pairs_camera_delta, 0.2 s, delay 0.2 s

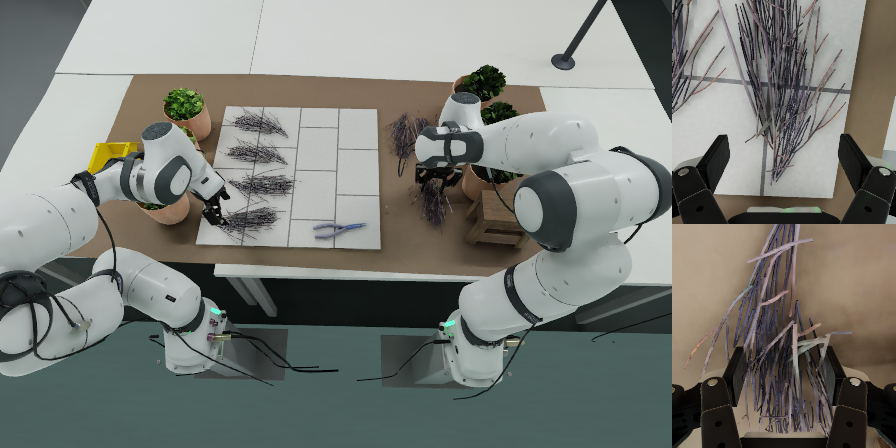R 306 -110 1185, -4 58 82, 99 13 -4, 58. L -325 -37 1098, 19 49 85, 6 86 -51, 87. Camera 1036, 0 -45 -89

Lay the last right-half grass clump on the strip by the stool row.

R: position x=+8 y=-10 z=+20 rotation rx=+0.7 ry=+1.0 rz=-1.1 grip=-40 | L: position x=+6 y=+9 z=+16 rotation rx=+0.5 ry=+1.6 rz=+0.5 grip=+1
